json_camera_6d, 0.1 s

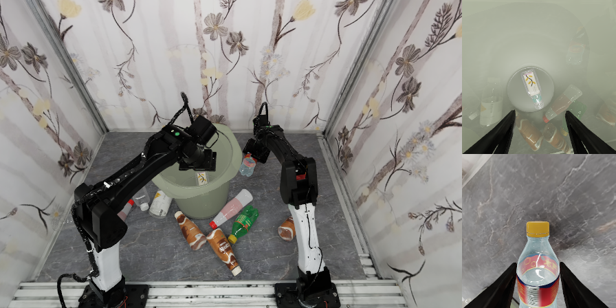R 99 12 1069, -22 36 91, 88 47 2, 58. L -103 41 817, 11 30 95, 99 1 -12, 71. Camera 869, 2 -64 -77
{"right": {"position": [0.099, 0.012, 1.069], "rotation": [0.415, -0.806, 0.422, 0.884, 0.467, 0.023], "gripper": 0.058}, "left": {"position": [-0.103, 0.041, 0.817], "rotation": [0.042, -0.954, 0.297, 0.993, 0.007, -0.117], "gripper": 0.071}}

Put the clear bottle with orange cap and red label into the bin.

{"right": {"position": [0.092, 0.028, 1.079], "rotation": [0.401, -0.791, 0.461, 0.886, 0.463, 0.023], "gripper": 0.017}, "left": {"position": [-0.121, 0.015, 0.761], "rotation": [0.210, -0.964, 0.163, 0.968, 0.182, -0.171], "gripper": 0.071}}
